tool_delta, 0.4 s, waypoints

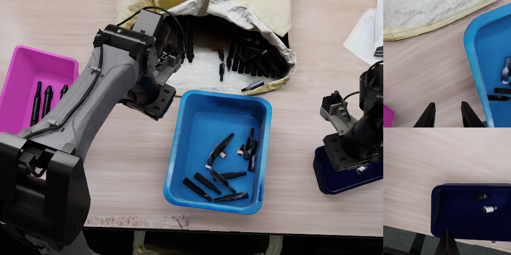R 307 721 213, -1 100 -6, 96 3 27, 0. L -80 698 322, 10 99 4, 87 -6 -48, 35. Camera 812, 0 93 37, 100 0 0

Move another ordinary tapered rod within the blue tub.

R488535506498506515500 L498624510506489519501
